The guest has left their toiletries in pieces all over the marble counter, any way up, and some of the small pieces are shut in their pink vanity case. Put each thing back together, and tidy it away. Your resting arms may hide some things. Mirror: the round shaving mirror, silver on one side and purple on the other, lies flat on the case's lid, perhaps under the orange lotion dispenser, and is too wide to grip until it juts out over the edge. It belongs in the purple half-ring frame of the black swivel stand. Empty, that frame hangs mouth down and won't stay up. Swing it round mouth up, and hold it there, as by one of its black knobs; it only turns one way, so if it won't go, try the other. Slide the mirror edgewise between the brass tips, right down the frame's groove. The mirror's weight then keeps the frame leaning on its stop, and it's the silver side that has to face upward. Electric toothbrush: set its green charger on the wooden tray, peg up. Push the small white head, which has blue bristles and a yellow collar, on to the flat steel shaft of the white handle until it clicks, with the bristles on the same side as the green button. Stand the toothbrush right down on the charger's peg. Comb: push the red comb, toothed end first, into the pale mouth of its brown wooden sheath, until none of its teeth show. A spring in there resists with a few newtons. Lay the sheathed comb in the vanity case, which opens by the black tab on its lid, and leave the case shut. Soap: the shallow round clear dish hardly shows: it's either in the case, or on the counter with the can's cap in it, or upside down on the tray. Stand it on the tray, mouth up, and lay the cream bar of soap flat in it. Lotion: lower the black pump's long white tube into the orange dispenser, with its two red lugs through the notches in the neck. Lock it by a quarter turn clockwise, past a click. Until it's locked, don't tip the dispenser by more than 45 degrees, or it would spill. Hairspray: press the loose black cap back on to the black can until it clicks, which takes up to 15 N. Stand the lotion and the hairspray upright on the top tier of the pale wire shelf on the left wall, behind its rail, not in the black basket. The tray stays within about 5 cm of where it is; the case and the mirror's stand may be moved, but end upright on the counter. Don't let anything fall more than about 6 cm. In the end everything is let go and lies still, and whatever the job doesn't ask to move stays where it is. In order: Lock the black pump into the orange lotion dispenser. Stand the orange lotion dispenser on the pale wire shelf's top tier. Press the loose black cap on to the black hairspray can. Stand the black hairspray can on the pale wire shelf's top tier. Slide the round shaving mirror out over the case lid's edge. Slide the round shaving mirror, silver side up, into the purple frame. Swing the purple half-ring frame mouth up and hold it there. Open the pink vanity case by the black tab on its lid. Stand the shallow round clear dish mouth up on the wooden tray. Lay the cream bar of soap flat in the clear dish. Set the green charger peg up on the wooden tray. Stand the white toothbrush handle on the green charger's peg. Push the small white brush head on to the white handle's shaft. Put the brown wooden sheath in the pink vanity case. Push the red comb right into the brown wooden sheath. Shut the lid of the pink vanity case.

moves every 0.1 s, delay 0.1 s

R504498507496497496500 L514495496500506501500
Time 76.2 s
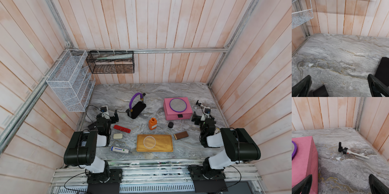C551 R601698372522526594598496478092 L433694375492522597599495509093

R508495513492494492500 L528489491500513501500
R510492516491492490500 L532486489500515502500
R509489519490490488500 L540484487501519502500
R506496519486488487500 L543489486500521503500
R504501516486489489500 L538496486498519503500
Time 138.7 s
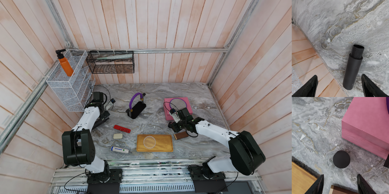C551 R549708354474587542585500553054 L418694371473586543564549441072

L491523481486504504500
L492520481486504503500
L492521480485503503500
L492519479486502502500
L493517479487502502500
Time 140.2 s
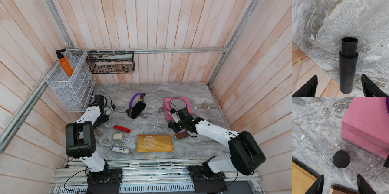C551 R549708354474587542585500553054 L415706368472591531557542429072

L497508480490500500500
L497508480490500500500
L497508480490500500500
L497508480490500500500
L497508480490500500500
L498507482491500500500
L499506485493500500500
L500504490495500500500
L500503492496500500500
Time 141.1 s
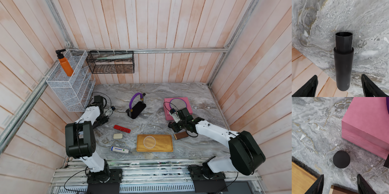C551 R549708354474587542585500553054 L414707365472592526557538427072

L500503493497500500500
L500503494497500500500
L500502494497500500500
L500502494
L500502494
L500502495
L500502495
L500502495
L500502495
L500502495
L500501496
L500501497
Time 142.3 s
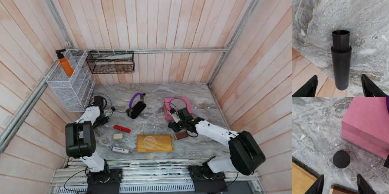C551 R549708354474587542585500553054 L414707363472593524557537426072

hold
hold
hold
R497509505 L497510502
R495517509500500499500 L494519504500499500500
R494522511 L492524505
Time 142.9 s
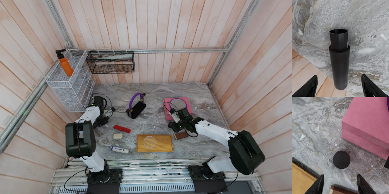C551 R548709354474587542585500553054 L414709363472593523557535426072

R494519511 L492522507
R495513511 L494515509
R496510510503501501500 L495510511504500500500
R497509507 L497508509504500500500
R498508505 L498507508
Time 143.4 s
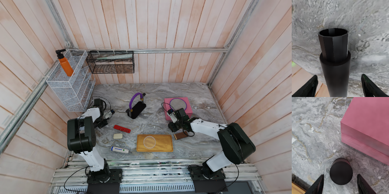C551 R547715358474587541585500553054 L411717363471594520558534426072

R499509504 L498508507
R499510503 L498508507
R499511502 L498509506
R499509502 L499506505
R500507501 L500504505
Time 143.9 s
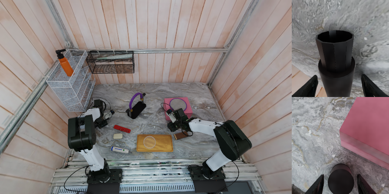C551 R545718360474587542585500553054 L410719364471593521558535426072

R501505500 L500504504
R501503499 L500504504
R502504498 L500505504
R502504498 L501505504
R502504498 L501505503
R502504498 L501505503
R502504498 L501505503
R502504498 L501505503
R502504498 L501505503
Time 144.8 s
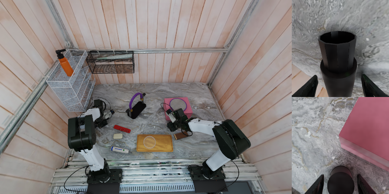C551 R545718360474587543585500553054 L409719365471593522557536426072

R502504498 L501505502
R502504498 L501505502
R502504497 L501505501
R502504497 L500505501
R502503498 L501505501
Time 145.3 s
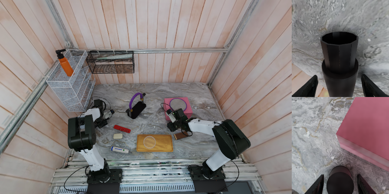C551 R545719360474587543585499552054 L409719365470593523557536426072

R501502499 L501505501
R501502499 L501505500
R501502498 L501505500
R501502499 L501505500
R501502499 L501505500
R501502498 L501505500
R501502498 L501505500
R501502498 L501505500
R501502498 L501505499
R501502498 L501505499
R501501499 L502505498499499498500
L502506498499498498500
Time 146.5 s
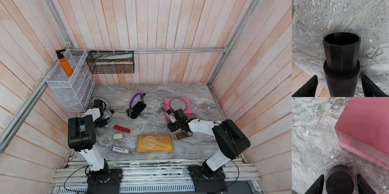C551 R546719360475587543585499552054 L409719366470593523557537427072

L502506498499498498500
L502506498499498498500
L502506498499498498500
L502506498499498498500
L502506498499498498500
L502506498499498498500
L502506498499498498500
L502506498499498498500
L502506498499498498500
L502506498499498498500
L502506498499498498500
L502506498499498498500
L502506498499498498500
L502506498499498498500
L503506498499498498500
L502506498499498498500
L502506498499498498500
L502506498499498498500
L502506498499498498500
L502506498499498498500
L502506498499498498500
L503506497499498497500
L503507497499498497500
L503507497499498497500
L503507497499498497500
L503507497499498497500
L503507497499498497500
L503507497499498497500
L503507497499498497500
L503507497499498497500
L503507497499498497500
L503507497499498497500
L503507497499498497500
L503507497499498497500
L503507497499498497500
L503507497499498497500
L503507497499498497500
L503507497499498497500
L503507497499498497500
L503507497499498497500
L503507497499498497500
L503507497499498497500
L503507497499498497500
L503507497499498497500
L504508497498497497500
L505510496498497496500
L505510496498497496500
L505510496498498496500
L505510496498498496500
L505510496498498496500
L505509496498498496500
L505509496498498496500
L505509496498498496500
L505510496498498496500
L505510496498498496500
L505510496498498496500
L505510496498498496500
L505510496498498496500
L505509496498498496500
L505510496498498496500
L505509496498498496500
L505509496498498496500
L505510496498498496500
L505510496498498496500
L505509496498498496500
L505509496498498496500
L505509496498498496500
R500500500500500500460 L505510496498498496460
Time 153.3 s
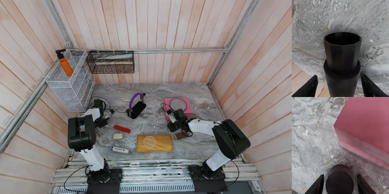C551 R546719360475587543585499552054 L409719366470593523558537427072

R500500500500500500460 L505510496498498496460
R500500500500500500463 L504506497499498497460
R500500500500500500463 L504505497499498497460
R500500500500500500463 L504505497499498497460
L504505497499498497460
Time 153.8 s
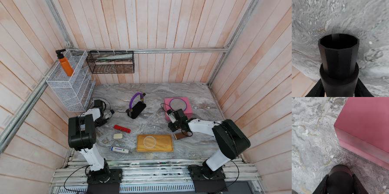C551 R546719360475587543585499552038 L409721365471593522559536427043

R500486500 L504489497499499497490
R500472499 L503473497
R498458499500497500490 L503457498500499498490
R496448498501494500490 L501442501
R493448494500487499490 L514428503508502497490
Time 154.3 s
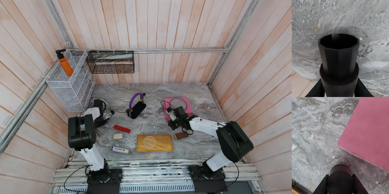C551 R545711361474586543585499552038 L410719363474595517560530426043

R491451489498480498490 L528422501512504492490
R489454485497475498490 L545427496515506486490
R487453484496473498490 L556434493515508481490
R487456483496473499490 L557445495515508479490
R489458483497474499490 L554452495514508479490
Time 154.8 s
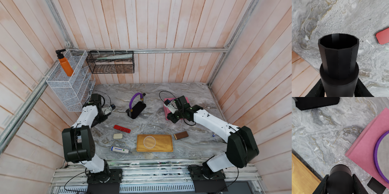C551 R540690363466586539572497569038 L421699362487595529560531426043

R492471482496478499490 L544461496511506481490
R491473482495478498490 L545464496511507481490
R490472483494477498490 L547466496511507479490
R491477486495480499490 L541468496511507482490
R492480485495482499490 L544466497512508480490
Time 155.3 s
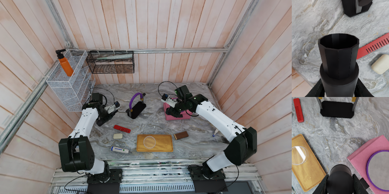C551 R536673362459585531553495585038 L436691361510592538561524425043

R494484483494483499490 L547465498513509477490
R493485486494485499490 L554465500514510474490
R494487487495486500490 L557464501516511472490
R496493486495489500490 L559464503516512471490
R497497487495491500490 L559463504516513471490
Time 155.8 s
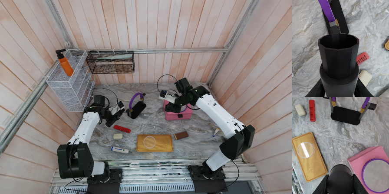C551 R533664360456586524538494592038 L451688359536583542560513421043

R497500489495493501490 L559462506516514470490
R497501491496495501490 L560462506516515470490
R497502492496496502490 L560462506516516470490
R497502493496497502490 L561463506516517471490
R497502494497497502490 L547465506514514477490
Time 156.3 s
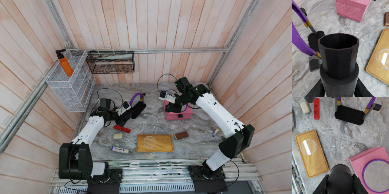C551 R533663359456587520534496594038 L470686359565565541552501415043

R497502495497497502490 L546468506513514477490
R497502495497497502490 L548468506513515477490
R497502495497497502490 L542469504513514480490
R497502495497497502490 L546469502513516480490
R497502495497497502490 L547467503514516479490
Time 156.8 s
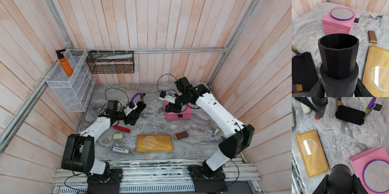C551 R533663359455587520534496594038 L486686360581547534541494409043

R497502495497498502490 L543468503513515480490
R497502495497498502490 L547469501513517481490
R497502495497498502490 L548466502513518480490
R497502495497498502490 L547465502514518481490
R497502495497498502490 L549465502515518482490
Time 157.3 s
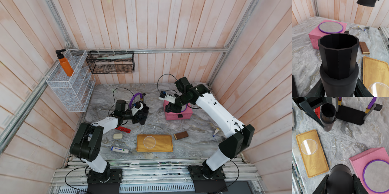C551 R533663359455587520534496594038 L501689361592531522526490404043

R497502496497498501490 L549461504517518481490
R498502497498498501490 L551459505518518481490
R499502498 L538471503517515484490
L525479501515511488490
L514483501514507490490
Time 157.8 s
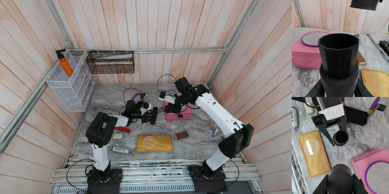C551 R532663358454587517532498595038 L517692362598518507509490401043

L510478501514506492490
L508479501513505492490
L507480500512504493490
L507483500511504494490
L506485499510504495490
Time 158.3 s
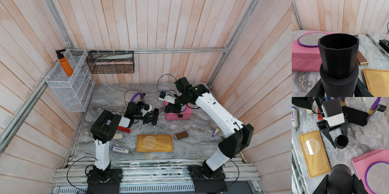C551 R532663358453587517532498595038 L518695363599514505507493400043

L505486499510504495490
L505486499510504495490
L505487498510504495490
L506486498509504495490
L505483498509504495490
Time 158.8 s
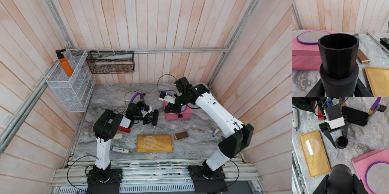C551 R532663358453587517532498595038 L518698363599513505506494400043

L505481498509503496490
L505479497509503496490
L505479497509503496490
L505478498509503496490
L505478499509503496490
